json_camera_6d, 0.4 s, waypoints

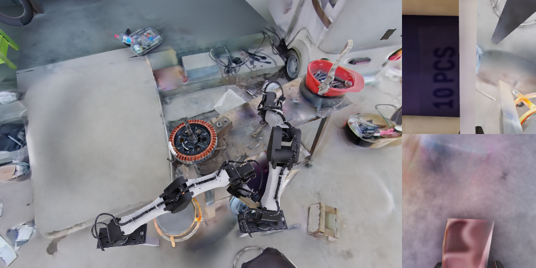R 393 -101 1101, 44 0 90, 71 61 -35, 37. L 209 303 1014, 37 61 71, -63 72 -29, 6. Camera 1529, -2 -52 -86
{"right": {"position": [0.393, -0.101, 1.101], "rotation": [0.541, -0.796, -0.272, 0.715, 0.606, -0.350], "gripper": 0.037}, "left": {"position": [0.209, 0.303, 1.014], "rotation": [0.680, 0.343, -0.648, -0.635, 0.718, -0.286], "gripper": 0.006}}

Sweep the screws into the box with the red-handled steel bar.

{"right": {"position": [0.407, -0.055, 1.073], "rotation": [0.545, -0.815, -0.195, 0.712, 0.573, -0.406], "gripper": 0.034}, "left": {"position": [0.209, 0.302, 1.014], "rotation": [0.679, 0.343, -0.649, -0.635, 0.718, -0.284], "gripper": 0.000}}
